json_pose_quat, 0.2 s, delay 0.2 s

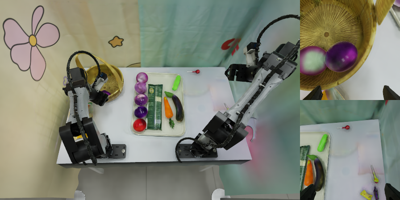R 251 -358 332, 61 7 -79, 0 -100 -9, 93. L 261 268 130, 43 -18 -89, -50 -86 -7, 81. Camera -199 30 902, 49 -2 -87, -1 -100 2
{"right": {"position": [0.251, -0.358, 0.332], "rotation": [0.044, -0.945, 0.016, -0.323], "gripper": 0.093}, "left": {"position": [0.261, 0.268, 0.130], "rotation": [0.028, 0.935, -0.261, 0.237], "gripper": 0.081}}

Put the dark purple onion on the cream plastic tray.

{"left": {"position": [0.292, 0.324, 0.119], "rotation": [0.030, 0.937, -0.322, 0.128], "gripper": 0.082}}
